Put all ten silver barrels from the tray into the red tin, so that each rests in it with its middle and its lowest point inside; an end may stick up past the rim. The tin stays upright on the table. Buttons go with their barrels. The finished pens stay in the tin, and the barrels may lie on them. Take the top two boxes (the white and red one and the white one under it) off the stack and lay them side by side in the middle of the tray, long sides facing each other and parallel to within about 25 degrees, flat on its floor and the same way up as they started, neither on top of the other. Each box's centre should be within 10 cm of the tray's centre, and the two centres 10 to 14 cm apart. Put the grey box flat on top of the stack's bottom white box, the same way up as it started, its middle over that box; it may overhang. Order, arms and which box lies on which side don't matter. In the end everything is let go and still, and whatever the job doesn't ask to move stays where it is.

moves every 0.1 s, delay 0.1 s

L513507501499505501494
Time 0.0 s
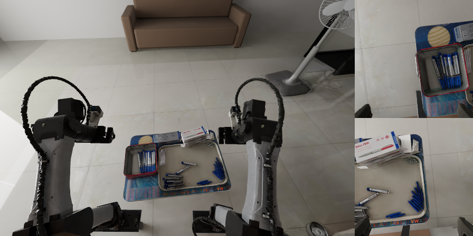C550 R558632336501588548600499500093 L420633336501589546600499499093

L527514501498510503494
L537519501497514503500
L538518500498514504494
L535516501499513504494
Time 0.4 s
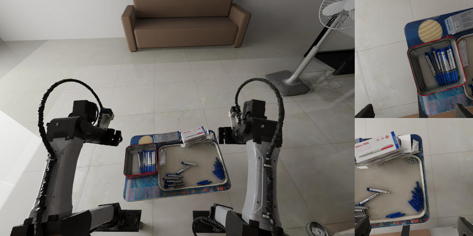C550 R558632336501588548600499500093 L431639336506591541599501484085

L534516501499512504500
L535517502499512504494
L535517502499512504494
L535518502499512504500
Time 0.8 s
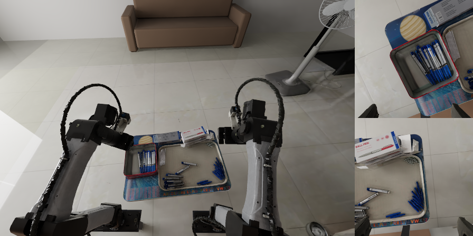C550 R558632336501588548600499500093 L444645336509592538594505466077

L535519503498512504494
L535522504497512505494
L535523505497512505500
L535523504497512505494
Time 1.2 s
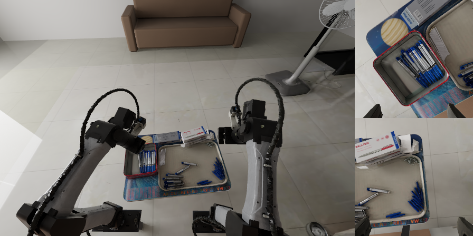C550 R558632336501588548600499500093 L457652336511593534587508451071

L536522504497512504494
L536521504497512504500
L536523503496513505495
L536523503497513505495
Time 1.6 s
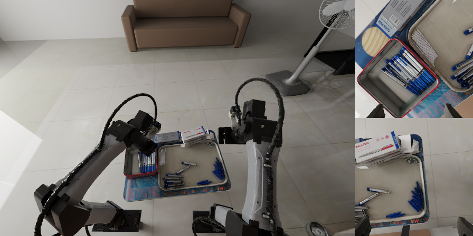C550 R558632336501588548600499500093 L469658336512595529578509438064

L536521503497514505500
L537519503498515504494
L538518504498516504494
L538515506499516504500
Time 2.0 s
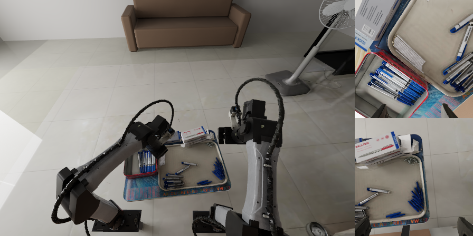C550 R558632336501588548600499500093 L481667336510597522567509426056

L540514506499516503494
L540515505499516504494
L539516504498516504500
L539517504498517504494
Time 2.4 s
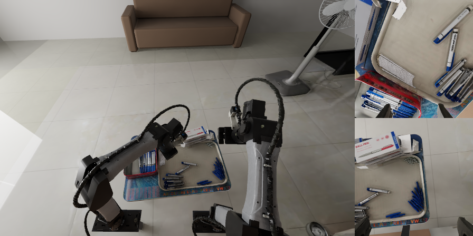C550 R558632336501588548600499500093 L495673337510598518553510416051

L538518503497517504494
L538518502497517504500
L538518501496520505494
L536519500495522506494
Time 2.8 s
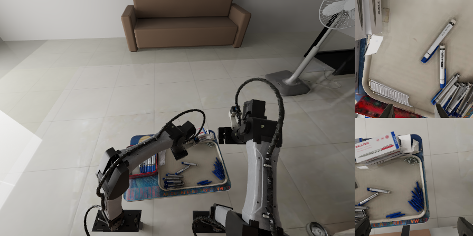C550 R558632336501588548600499500093 L508680338509598515538510408042

L533522499494524507491
L528525495492526508494
L515518491492519507500
L510519490492518506494
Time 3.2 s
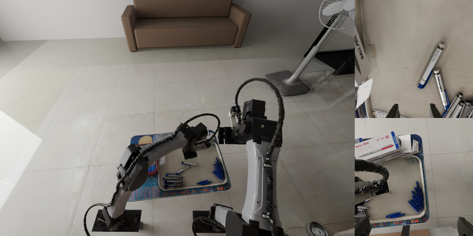C550 R558632336501588548600499500093 L519687340507599511516510402034

L507518489493517506494
L510519492493517505500
L507517491493513505500
L503516490493512505493
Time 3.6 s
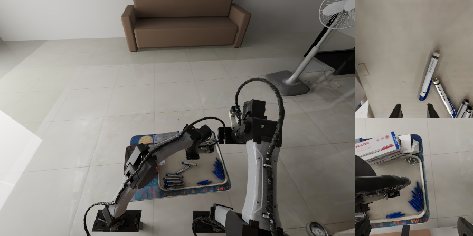C550 R558632336501588548600499500093 L523692340504600508502508400029

L500514490493511504493
L500513490494510504500
L501513490494509504500
L501513491494508504500
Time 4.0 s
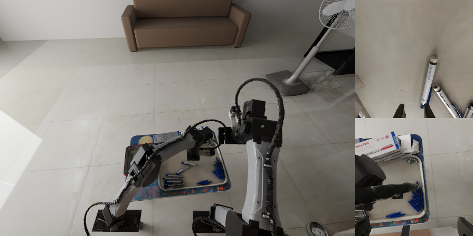C550 R558632336501588548600499500093 L523695340502600506494506400022

L501512491494508504500
L499512491494508504500
L498511490494507504500
L498509490494505503500
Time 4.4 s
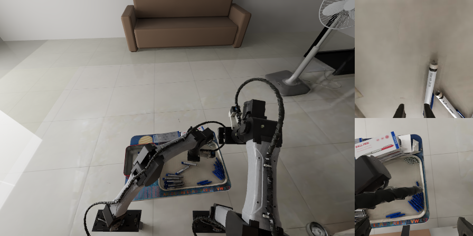C550 R558632336501588548600499500093 L524698340501600504488505401022

L498506490495504502500
L498504490495503502500
L498504490495502502500
L498504490495502502500
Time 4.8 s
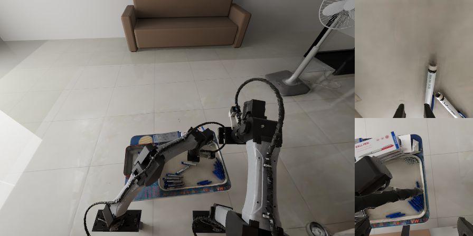C550 R558632336501588548600499500093 L524699340501600504486504401022

L498504491495502502500
L498504491496501502500
L498503494497501502500
L499501496
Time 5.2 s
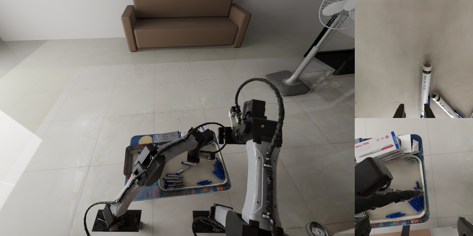C550 R558632336501588548600499500093 L524699338499600501485501401022

hold
hold
hold
hold
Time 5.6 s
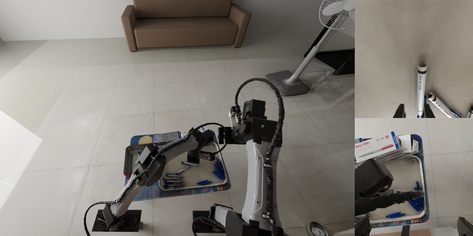C550 R558632336501588548600499500093 L523700337498600500484500401022

L501502496500501500500
L502504492500502500500
L503505492
L504505494
L503510498
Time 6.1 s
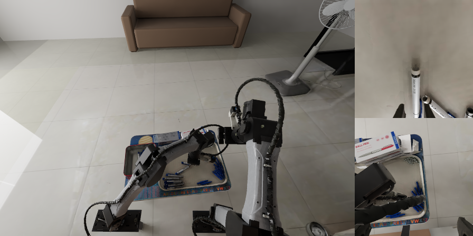C550 R558632336501588548600499500093 L524700335498600499482499402022

L502517500
L500521501
L500521501
L501518502
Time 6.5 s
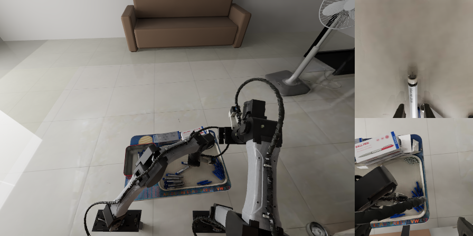C550 R558632336501588548600499500093 L524704335498600499482499402022

L501515502
L501512501
L500509501
L499508500
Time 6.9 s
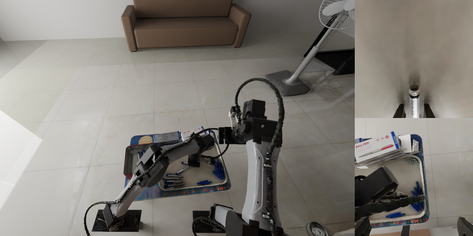C550 R558632336501588548600499500093 L525706335499600500482500402022

L499508500
L498507499500499500495
L498507499500499500495
L498506499500499500494
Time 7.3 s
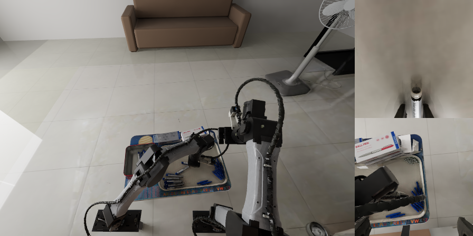C550 R558632336501588548600499500093 L525707335499600500482500402018

L498506499499500500494
L498506499500500501494
L498506499500500501495
L497506499500499501495
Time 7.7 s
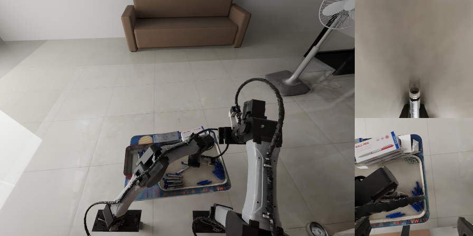C550 R558632336501588548600499500093 L525707335500600500482500402010

L497506499500500501495
L497506500500500501495
L497506500499500501495
L497506500499500501495
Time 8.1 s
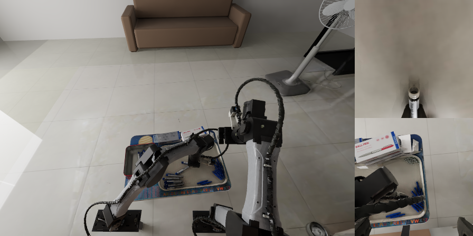C550 R558632336501588548600499500093 L525707335500600500482500402008

L497492500499499501507
L497478499
L494469499
L492460500
L486456501
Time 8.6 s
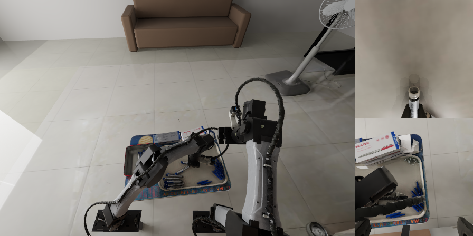C550 R558632336501588548600499500093 L524704334498600499482499402008

L481452501
L484455503
L490460503503500497500
L494470501503501498500
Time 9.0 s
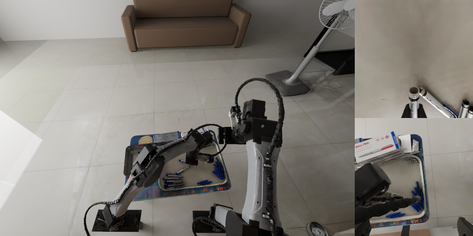C550 R558632336501588548600499500093 L520697335497600498483498401008

L496478500
L497479500
L497479501
L498480501
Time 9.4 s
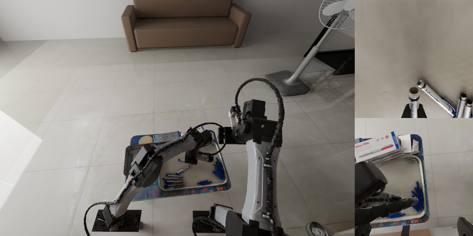C550 R558632336501588548600499500093 L520696334497600498482497402008

L499483502502500498500
L501489503
L501496503
L501500503
